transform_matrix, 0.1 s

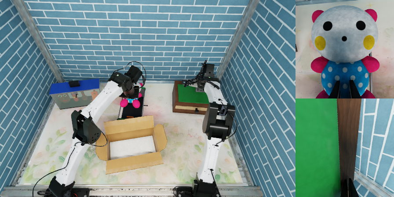R 602 -394 142, 69 -7 -72, 72 -6 69, 0. L 482 28 164, 46 -3 -89, -7 -100 0, 13. Camera -132 -48 875, 64 -2 -77, -1 -100 2
right matrix: 0.093 0.721 0.687 0.602 0.996 -0.063 -0.068 -0.394 -0.005 0.690 -0.724 0.142; gripper: 0.000
left matrix: 0.883 -0.071 0.464 0.482 -0.063 -0.997 -0.032 0.028 0.465 -0.001 -0.885 0.164; gripper: 0.013

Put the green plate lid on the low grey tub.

right matrix: 0.090 0.726 0.682 0.601 0.996 -0.064 -0.064 -0.393 -0.003 0.685 -0.729 0.140
left matrix: 0.883 -0.069 0.464 0.482 -0.061 -0.998 -0.034 0.028 0.465 0.002 -0.885 0.163; gripper: 0.000
